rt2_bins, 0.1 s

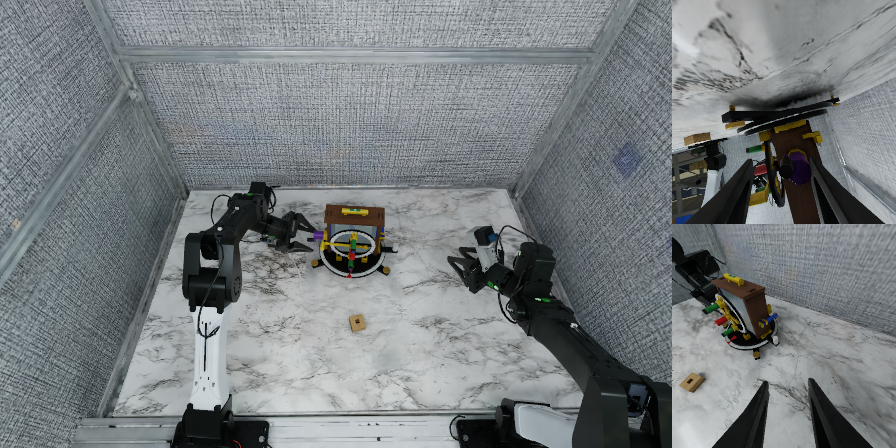R 356 -237 177, 76 53 -37, 57 -82 -1, 39. L 476 128 80, 2 -83 -56, 96 -13 23, 57. Camera -119 60 885, 63 0 -78, -1 -100 0

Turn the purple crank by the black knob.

0 128 128 128 128 128 128 148 128 128 128 128 128 128 103
